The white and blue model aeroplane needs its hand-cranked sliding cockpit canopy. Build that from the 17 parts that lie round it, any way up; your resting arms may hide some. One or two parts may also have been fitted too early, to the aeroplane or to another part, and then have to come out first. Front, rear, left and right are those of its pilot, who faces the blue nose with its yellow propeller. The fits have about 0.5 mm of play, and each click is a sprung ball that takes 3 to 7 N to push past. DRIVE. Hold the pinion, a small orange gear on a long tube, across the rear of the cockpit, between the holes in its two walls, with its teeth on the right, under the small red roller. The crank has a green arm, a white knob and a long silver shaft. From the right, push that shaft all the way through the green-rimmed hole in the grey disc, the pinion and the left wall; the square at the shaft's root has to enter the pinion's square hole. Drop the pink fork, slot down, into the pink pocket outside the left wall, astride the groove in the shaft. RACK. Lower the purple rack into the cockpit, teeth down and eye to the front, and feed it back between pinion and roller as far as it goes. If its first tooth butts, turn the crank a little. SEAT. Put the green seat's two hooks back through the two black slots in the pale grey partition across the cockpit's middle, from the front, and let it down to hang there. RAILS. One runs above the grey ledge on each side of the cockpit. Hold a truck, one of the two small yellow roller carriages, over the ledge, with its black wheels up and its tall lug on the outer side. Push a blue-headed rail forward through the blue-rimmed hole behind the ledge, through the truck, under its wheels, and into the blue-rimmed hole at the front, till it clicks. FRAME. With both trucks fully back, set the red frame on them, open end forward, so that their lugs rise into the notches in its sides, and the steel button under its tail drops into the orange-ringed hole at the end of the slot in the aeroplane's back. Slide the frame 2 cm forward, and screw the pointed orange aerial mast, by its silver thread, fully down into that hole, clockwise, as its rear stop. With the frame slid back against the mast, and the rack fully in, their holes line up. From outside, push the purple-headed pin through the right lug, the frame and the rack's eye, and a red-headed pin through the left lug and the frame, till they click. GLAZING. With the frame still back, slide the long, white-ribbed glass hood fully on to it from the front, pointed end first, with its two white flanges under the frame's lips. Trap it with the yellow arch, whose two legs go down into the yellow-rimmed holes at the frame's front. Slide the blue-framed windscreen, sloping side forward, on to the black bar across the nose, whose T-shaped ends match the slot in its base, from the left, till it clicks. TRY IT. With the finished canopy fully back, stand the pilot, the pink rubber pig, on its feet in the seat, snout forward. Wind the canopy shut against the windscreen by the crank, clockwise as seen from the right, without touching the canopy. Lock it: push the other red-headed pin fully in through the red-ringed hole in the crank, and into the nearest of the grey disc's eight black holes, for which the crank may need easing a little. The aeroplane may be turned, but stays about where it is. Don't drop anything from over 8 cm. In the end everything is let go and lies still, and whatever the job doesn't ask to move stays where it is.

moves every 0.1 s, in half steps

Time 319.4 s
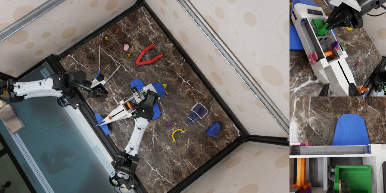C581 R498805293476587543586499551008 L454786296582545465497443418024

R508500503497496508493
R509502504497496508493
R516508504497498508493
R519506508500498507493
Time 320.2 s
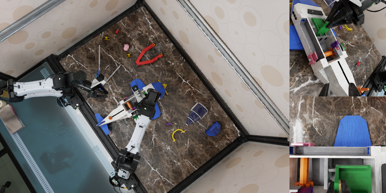C581 R498803294471587540585504553008 L454786296582545465497443418024

R516498509
R516502509
R519504508
R520502507
R520504507
R520504507
R520504507
R520504507
R520502507
R516504509
R514504508
R514504508
R514504508
R514504508
R514504508
R514504508
R514502508
R514504508
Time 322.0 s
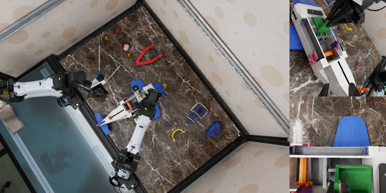C581 R499803294472587540585503553008 L454786296582545465497443418024

R510504507
R507504507
R505504506
R505504506
R505504506
R505504506
R505504506
R507504505
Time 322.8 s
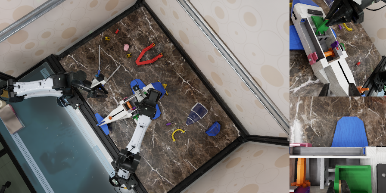C581 R500803295472587541585503553008 L454786296582545465497443418024

R505502503
R500494500503502500493
R497488498
R495486497506502499493
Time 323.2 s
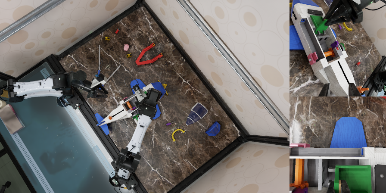C581 R500803295472587542585502553008 L454786296582545465497443418024

R490490493
R485494490506502499493
R485492487
R489494487
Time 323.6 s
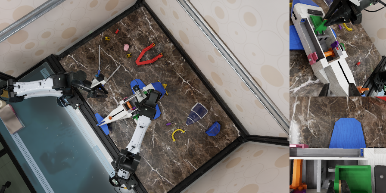C581 R500804296473586544585500553008 L454786296582545465497443418024

R494500491497502500493
R496502492
R496502492
R496502492
R494502491
R493502493
R494502491
R496502492
R496502492
R496502492
R496502492
R496502492
R496502492
R496502492
R496502492
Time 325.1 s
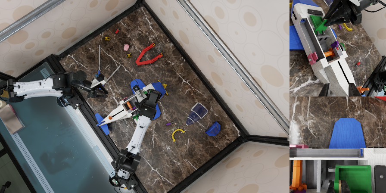C581 R500804296473586544585500552008 L454786296582545465497443418024

R496502492
R496502492
R496502492
R496502492
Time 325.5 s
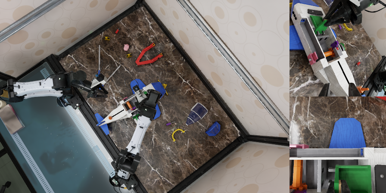C581 R500804295473586544585500552008 L454786296582545465497443418024

R497502493
R499502494
R498502496
R501496506
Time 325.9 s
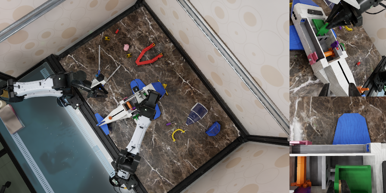C581 R499805293472587541586503551008 L454786296582545465497443418024

R503492510
R503490512507498497493
R503490512507498497493
R503490512507498497493
R503490512507498497493
R503490512507498497493
R503490512507498497493
R503490512507498497493
R505490511507498497493
R503492510
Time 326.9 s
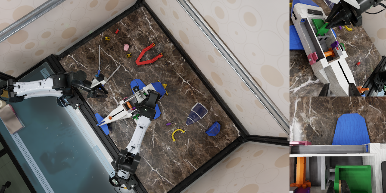C581 R500805294473587542586503551008 L454786296582545465497443418024

R503492507
R499490509
R497486510505496496493
R496486509504496498493
R499486509504496498493
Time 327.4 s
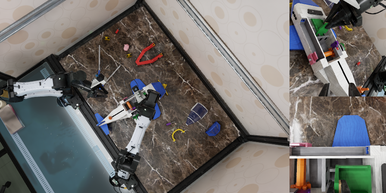C581 R499805294473587542585502552008 L454786296582545465497443418024

R503486507
R504490505
R502492504
R502492504
R502492504
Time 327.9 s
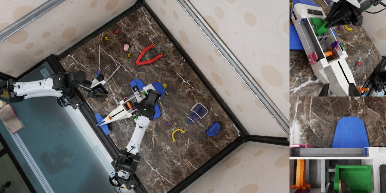C581 R499804295473586543585501552008 L454786296582545465497443418024

R502492504
R502494504
hold
hold
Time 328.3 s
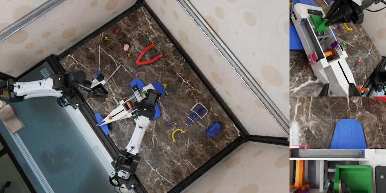C581 R499803295473586543585500553008 L454786296582545465497443418024

R500504497
R500504497
R500504497
R501504498
R501504498
R500504497
R500504497
R501504498
R501504498
R500504497
R501504498
R501504498
hold
R501504498
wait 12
R498506499
R500510497497502500493
R500510497
R501510498
R501510498
R501510498
R501510498
R501510498
R501510498
R501510498
R501508498
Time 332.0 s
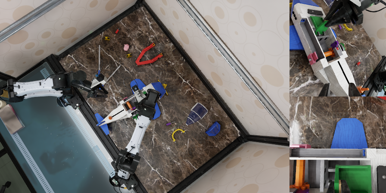C581 R499803295473586543585500553008 L454786296582545465497443418024

R501506498
R501504498
hold
hold
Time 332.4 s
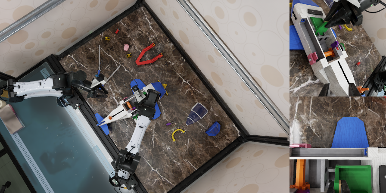C581 R499804295473586542585501553008 L454786296582545465497443418024

R498496499
R495494497503500500493
R495494494
R493490493
R489482495
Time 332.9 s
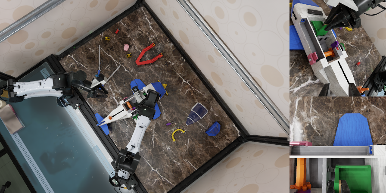C581 R499807294472587541585503552008 L454786296582545465497443418024

R486476495507500497493
R483474493507500497493
R478468489507500497493
R472466487
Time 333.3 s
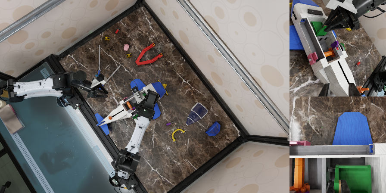C581 R499808293474587542586501551008 L454786296582545465497443418024

R470466486
R469468485
R467470484502496504493
R470472486501496506493
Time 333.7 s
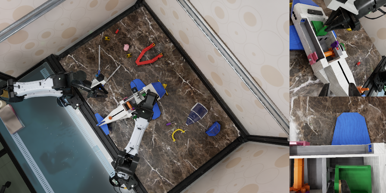C581 R498807293476587544586498550008 L454786296582545465497443418024

R474476489498496506493
R474476489498494506493
R474476489498494506493
R474474491498494506493
R474474491498494506493
R474474491498494506493
R474474491500494507493
R474476491500494507493
R474476491500494507493
R474476491498494506493
R474476491498494506493
R474476491500494507493
R474476491500494507493
R474476491500494507493
R474476491500494507493
R474476491498494506493
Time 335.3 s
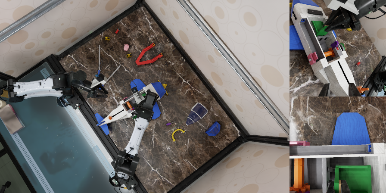C581 R498807293477587544586498550008 L454786296582545465497443418024

R476476493498496506493
R500500500500500500493
R500500500
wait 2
R497504498498498503493
R496508499
R496504499498498506493
R496500502498496506493
R498494503499494509493
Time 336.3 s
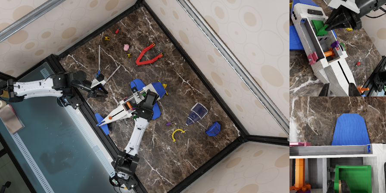C581 R498806293476587543586499550008 L454786296582545465497443418024

R498488506497494510493
R504490508497494510493
R507494507499494509493
R511500508501496506493
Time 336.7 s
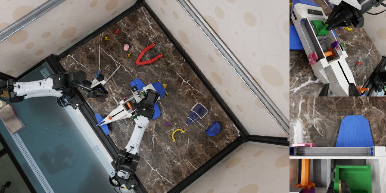C581 R497804293471587540585504552008 L454786296582545465497443418024

R516500512
R521498515
R523494516505500496493
R523492516506502492493
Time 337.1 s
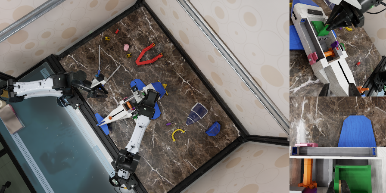C581 R497804293469587539585506553008 L454786296582545465497443418024

R524492515506502492493
R524492515507502493493
R524492515507502493493
R524494515507502493493
R524494515507502493493
R524492515507502493493
R524494515507502493493
R524494515507502493493
R524492515507502493493
R523494516507502493493
R523494516507502493493
R524494515507502493493
R524492515507502493493
R524494515507502493493
R524492515507502493493
R524494515507502493493
R524494515507502493493
R523494516507502493493
R523492516507502493493
R524492515507502493493
R524494515507502493493
R524494515507502493493
R523492516507502493493
R523494516507502493493
R524494515507502493493
R525498513506502492493
R525504510504502491493
R526508509504502491493
R528508513507502487493
R530510514510504485493
R528504515510502485493
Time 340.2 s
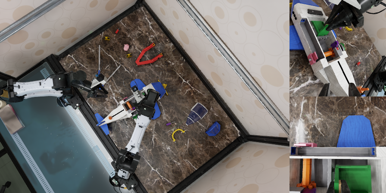C581 R497805293470587539585505553008 L454786296582545465497443418024

R500500500500500500493
hold
hold
R506500502
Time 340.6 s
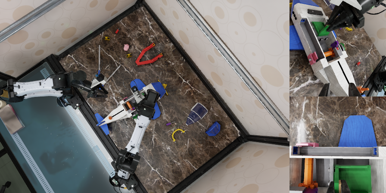C581 R497805293469587539584506553008 L454786296582545465497443418024

R508500503
R508500503
R509500501502502497493
R510498500502504494493
R513498502505504493493
R516498504506504492493
R512498504508504489493
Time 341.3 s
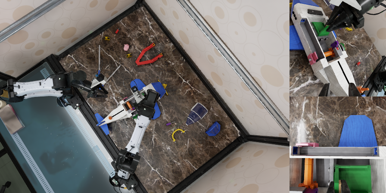C581 R496805293469587539585507553008 L454786296582545465497443418024

R509496501510504485493
R504496498510504485493
R500500500500500500493
R500500500500500500493
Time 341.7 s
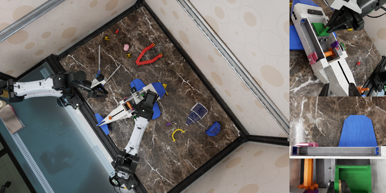C581 R496805292471587541585504553008 L454786296582545465497443418024

hold
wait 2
R500508500
R498514499501500498493
R498518499502500497493
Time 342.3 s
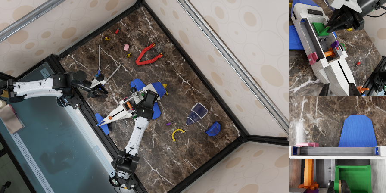C581 R496806292471587541585504553008 L454786296582545465497443418024

R497522498505502496493
R497514498
R500500500500500500493
R500500500500500500493
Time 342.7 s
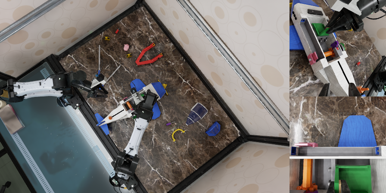C581 R496806292472586543585502552008 L454786296582545465497443418024

hold
hold
hold
R500502500500500500514
R500502500500500500508
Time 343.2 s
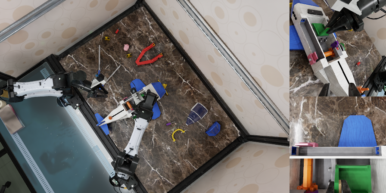C581 R496806292471586542585503552013 L454786296582545465497443418024

R500502500500500500506
hold
hold
hold
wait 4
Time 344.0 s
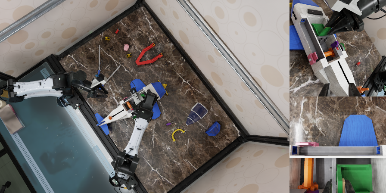C581 R496806292471586542585503552016 L454786296582545465497443418024

hold
hold
R502494497
R505488493
R509472484
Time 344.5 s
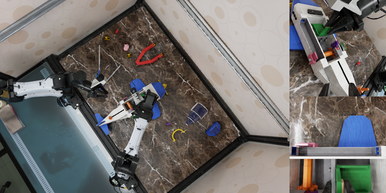C581 R496806292471586542585503552016 L454786296582545465497443418024

R515456476
R517442473
R523426475
R521426478507500497500
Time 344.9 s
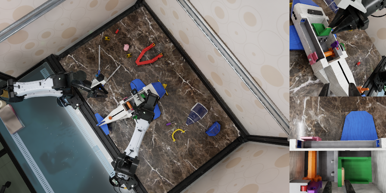C581 R497803289471587540585505552016 L454786296582545465497443418024

R516434482507498497500
R510452485505498496500
R508462489
R507466493
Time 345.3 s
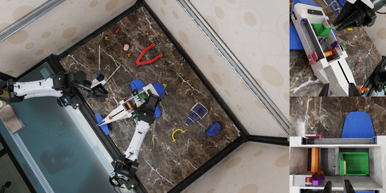C581 R497800287470587540585505552016 L454786296582545465497443418024

R509466494505500496500
R510466497507500497500
R511464498508500496500
R511464498508500496500
R511464498508500496500
R511464498508500496500
R511464498508500496500
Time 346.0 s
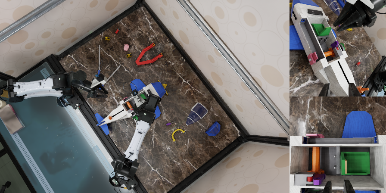C581 R497800287470587540585506552016 L454786296582545465497443418024

R511464498508500496500
R510468500508500496500
R506478499
R501494498
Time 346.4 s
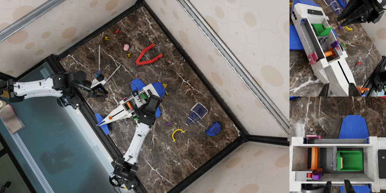C581 R499795287472586543585502552016 L454786296582545465497443418024

hold
R500504500
R500504500
R500504500
R500504500
R500504500
R500504500
R500504500
R500504500
R500504500
R500504500
R500486500 L497496515505496503500
R500468500 L493492530509492509500
R480462498487516508500 L486484561516486519500
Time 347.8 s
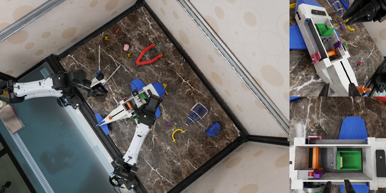C581 R499792287472585544585501552016 L453785299582548469501444417024

R459468492474534516500 L481476582524482525500
R435496481458556524500 L470476604530480534500
R417516472446568528500 L461484610533480543500
R416528467440582526500 L453490617534478549500
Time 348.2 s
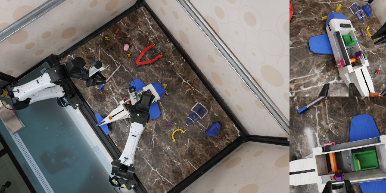C581 R488788286471589536593518532016 L452777317579561489520457412024

R425524464440590521500 L449494616534478552500
R432520464443596514504 L444494615533478553500
R436518462444600509500 L443490617536476553500
R440514460449602503505 L447490605533478551500
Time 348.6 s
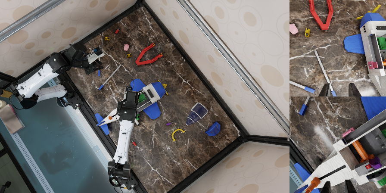C581 R475791281474594522595529487019 L447774337563577511541479411024

R441510458451604499500 L450490594529480545500
R447510454456606493500 L456494572523484536500
R449506451458606490500 L462498556518488530500
R455504450463608483500 L471502531509494521500
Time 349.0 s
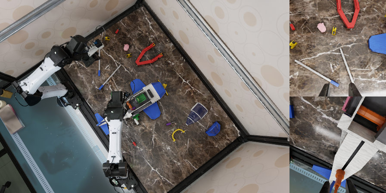C581 R463792275481598510578522441021 L443772349550583525550496413024

R458500448468608479500 L480502515505496513500
R462498446473610476505 L484502506503498510500
R465498446477610471505 L487502501501498508500
R484508457484588474500 L490502500501498506500
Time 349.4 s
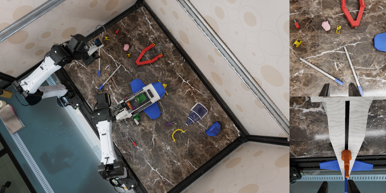C581 R453792268491600502544506411025 L442772350547584526551499414024

R501520471492564477500 L491500499
R516524484496540482500 L493500500
R520526490497524483500 L494500498
R518518496498514486500 L494500498
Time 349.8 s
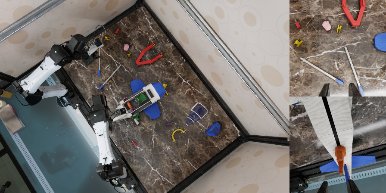C581 R452794266495600501526502404025 L442772350547584526551499414024

R518514496499508487500 L494500498
R516512494499506487500 L494500498
R515512493499504487500 L494500498
R516512492499504487500 L494500498
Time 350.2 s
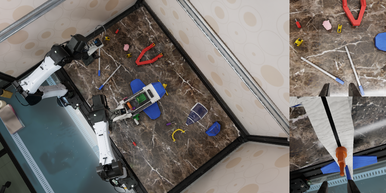C581 R452795266495600501525502403025 L441772350546585527551499414024

R516510492498504489500 L496498499
R516510492498502489500
R515508493498502489500
R515508493498502489500
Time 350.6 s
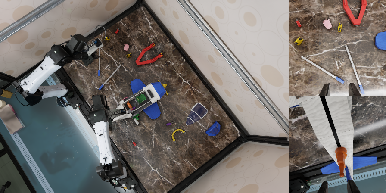C581 R452795266495600501524502403025 L441772350545585527551499414024

R515508493498502489500
R515508493498502489500
R515508493498502489500
R513508492498502489500
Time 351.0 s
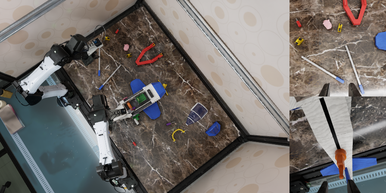C581 R453795266497600501524502403025 L441772350545585527551500414024

R510506493499502492500
R505504493
R501500496
R501500496
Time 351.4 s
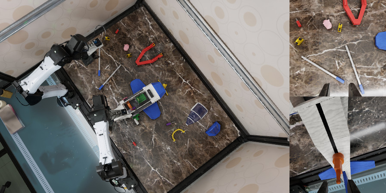C581 R455796266500600501523501403025 L441772350545585527551500414024

hold
hold
hold
hold
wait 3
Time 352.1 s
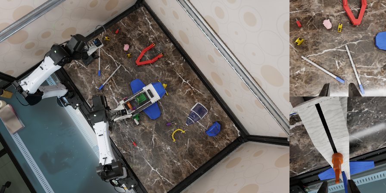C581 R455796265500600501523501403025 L441772350545585527551500414024

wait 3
R500506500
R500512500
R499524502
R499534504499500502500
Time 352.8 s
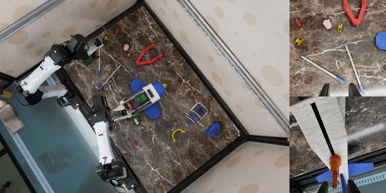C581 R455798264501600499523499403025 L441772350545585527551500414024

R497538508
R497538510
R497532510
R497526510
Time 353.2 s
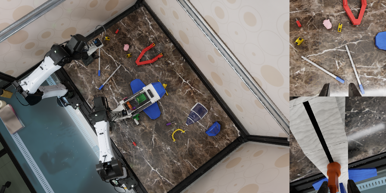C581 R455803264501600499523499403025 L441772350545585527551500414024

R497516510
R497510510
R498508506
R499508504
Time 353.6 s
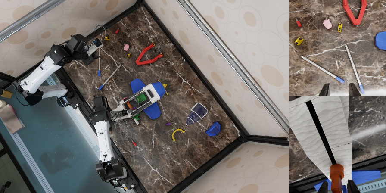C581 R454804265500600500523500403025 L441772350545585527551500414024

R500508503
R499506502
R499506502
R500506500
R500506500
R500506500
R500506500
R500506500
R500506500
R499506502
R499506502
R497506500
R497506500
R497506500
R499506502
R499506502
R499506502
R497506500
R497506500
R497504500
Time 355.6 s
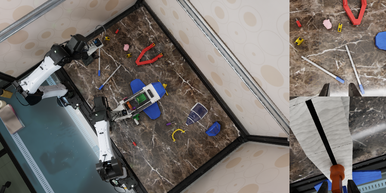C581 R454805265500600500523500403025 L441772350545585527551500414024

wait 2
R500508500
R502512501
R500512500
R500510500
R500506500
